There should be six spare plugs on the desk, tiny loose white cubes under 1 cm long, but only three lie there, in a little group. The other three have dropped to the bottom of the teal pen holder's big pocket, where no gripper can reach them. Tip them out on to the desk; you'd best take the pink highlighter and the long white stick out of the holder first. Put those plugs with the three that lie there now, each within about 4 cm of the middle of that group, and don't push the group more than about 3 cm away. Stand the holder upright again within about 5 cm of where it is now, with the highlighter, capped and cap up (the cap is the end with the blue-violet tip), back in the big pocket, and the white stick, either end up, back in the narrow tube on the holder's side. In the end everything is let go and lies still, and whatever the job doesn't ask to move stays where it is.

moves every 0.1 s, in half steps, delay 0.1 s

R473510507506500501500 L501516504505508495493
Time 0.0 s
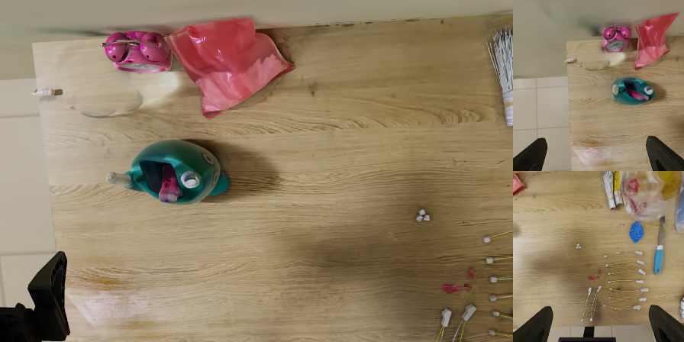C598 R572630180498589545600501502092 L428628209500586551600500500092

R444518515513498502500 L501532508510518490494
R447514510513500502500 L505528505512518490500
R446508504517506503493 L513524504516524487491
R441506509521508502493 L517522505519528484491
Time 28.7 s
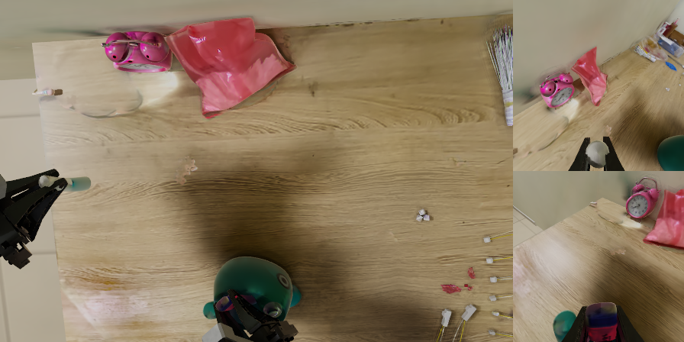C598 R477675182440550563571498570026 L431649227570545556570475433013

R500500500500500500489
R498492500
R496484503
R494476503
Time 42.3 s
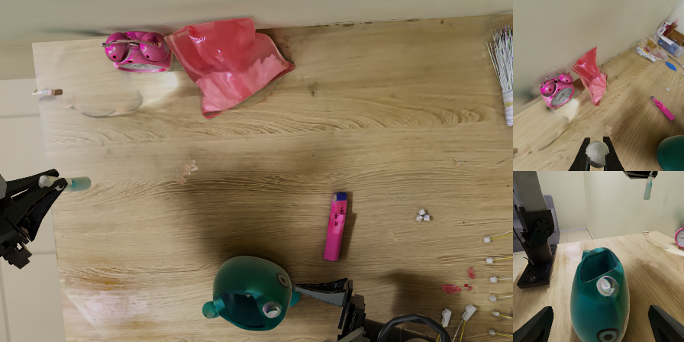C598 R499679174403515519519502598091 L431649227570545556570475433013

hold
hold
hold
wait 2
R486500501
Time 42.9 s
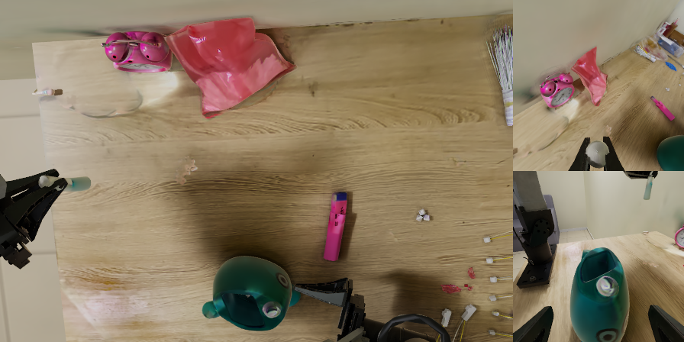C598 R499679174403515519519502598091 L431649227570545556570475433013

R470506502
R460510504
R456522504
R458530506491504498500
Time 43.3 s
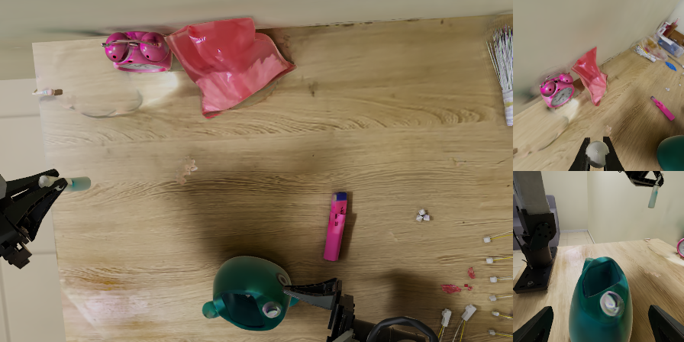C598 R494678174402514517517497598091 L431649227570545556570475433013

R459528508489504498500
R461528511489504498500
R462526513490504500500
R466526513492504500500
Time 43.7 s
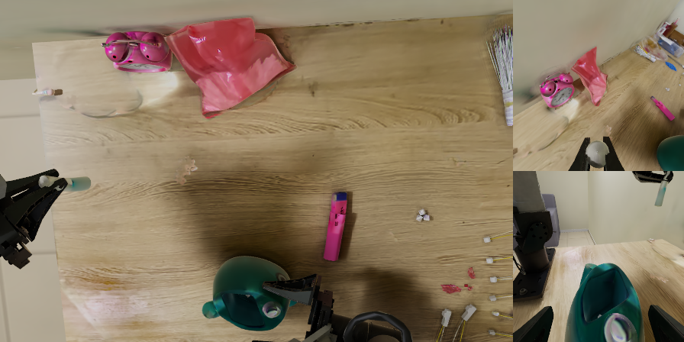C598 R487680175402514517517497599091 L431649227570545556570475433013

R469528510489504498500
R475526509489504498500
R477524508489504498500
R487524505491502498500
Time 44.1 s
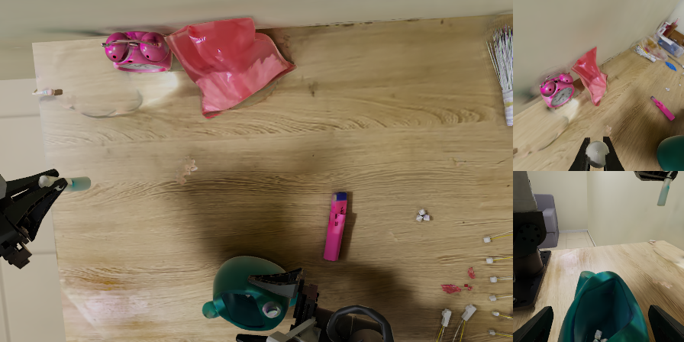C598 R482681177403514518518497598091 L431649227570545556570475433013

R492522501491502498500
R498522498491502498500
R498522498491502498500
R497522496489500498500
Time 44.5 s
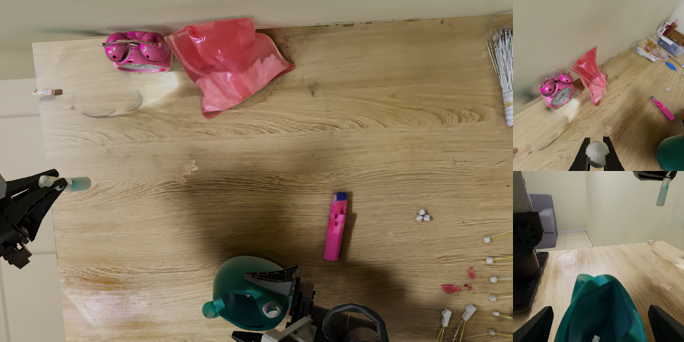C598 R481681177403513519519497598091 L431649227570545556570475433013

R497522496489500498500
R499518496492500500500
R500508498
R500504498498500498494
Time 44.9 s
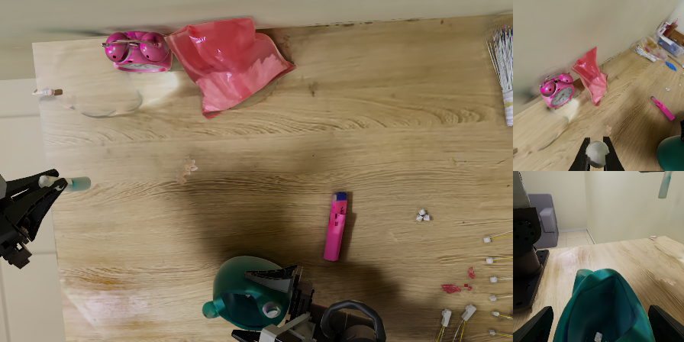C598 R481683177403515518519500598091 L431649227570545556570475433013

R500502498498500498494
R500502498500500500488
R500498500502500500488
R500500500500500500488
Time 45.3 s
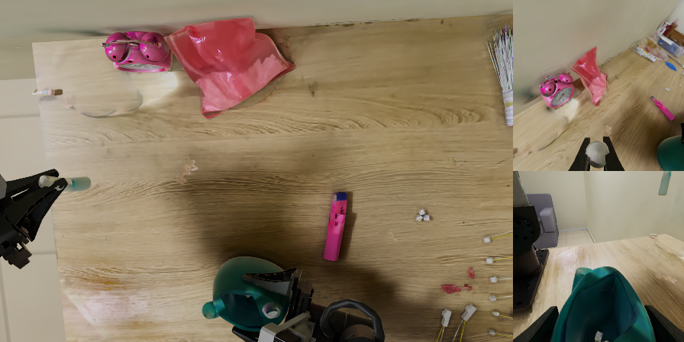C598 R481684177403515519519501598081 L431649227570545556570475433013

R500498500500500500494
R500498500500500500494
R500472500500500500494
R500444500500500500504
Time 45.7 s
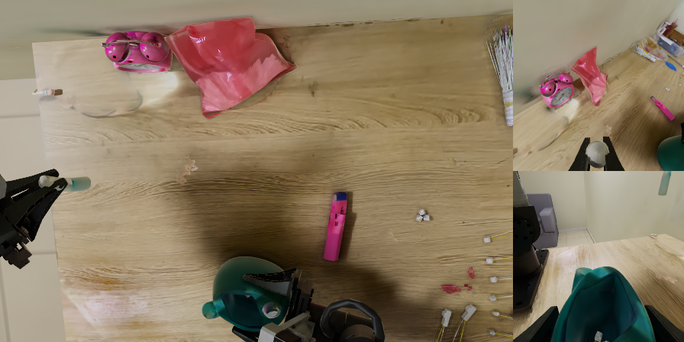C598 R481684177403516519519501598081 L431649227570545556570475433013

R511420502496504503500
R518398509495508507500
R534406518488516510500
R550424527478522510500
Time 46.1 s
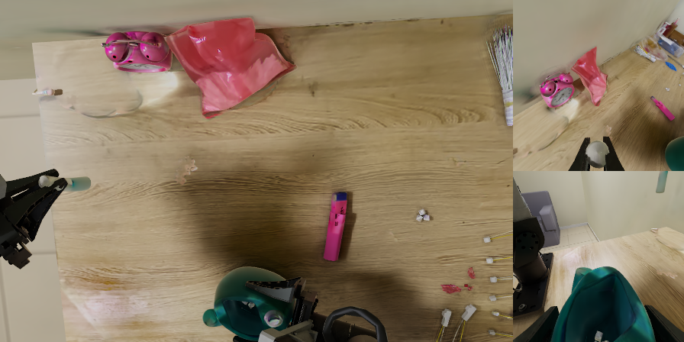C598 R482677176404521519521509597081 L431649227570545556570475433013

R562446535467528510500
R565458532463530509500
R564460526461530509500
R566462524461530509500
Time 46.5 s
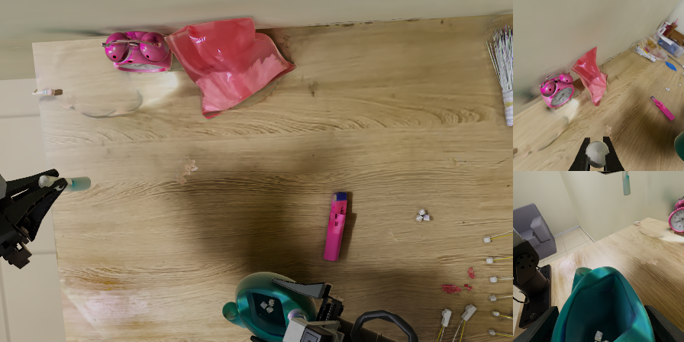C598 R491672180407525528534528590081 L431649227570545556570475433013

R566464526461528509500
R564464528463528509500
R562462529465528511500
R557450534470528512500
